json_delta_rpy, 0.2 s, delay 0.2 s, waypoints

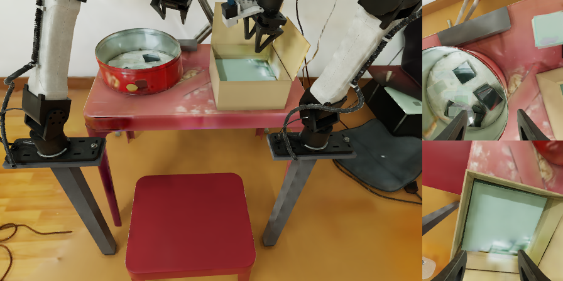R 218 -176 183, 5 22 -98, 96 27 11, 58. L 372 33 180, 36 -1 -93, -29 -95 -10, 57. Camera -457 0 516, 69 -8 -72, -7 -100 4

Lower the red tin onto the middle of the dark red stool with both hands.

{"right": {"position": {"x": -3.5, "y": 50.6, "z": 4.0}, "rotation": {"roll": 0.6, "pitch": 7.4, "yaw": -0.1}}, "left": {"position": {"x": -5.2, "y": 34.5, "z": -9.8}, "rotation": {"roll": -3.8, "pitch": 6.6, "yaw": -5.6}, "grip": 0.62}}
